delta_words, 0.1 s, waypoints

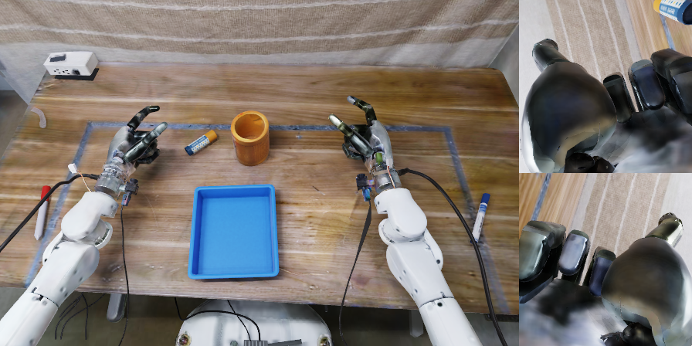R 169 611 511, -79 -19 59, -50 -35 -79, 95, tips -24 -108 246, -24 -222 245, 5 -143 145, 30 -140 147, 46 -147 132. L -247 620 502, 88 -10 45, -37 44 82, 95, tips -58 114 236, -59 224 231, -22 150 141, 1 149 140, 15 160 128. Camera 769, -2 87 50, 100 3 0

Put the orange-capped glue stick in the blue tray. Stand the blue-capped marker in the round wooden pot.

R right 5 down 3 near 2 tipnear 2 ccw 1 tipright 1 L right 1 down 2 away 1 cw 1 tipleft 1
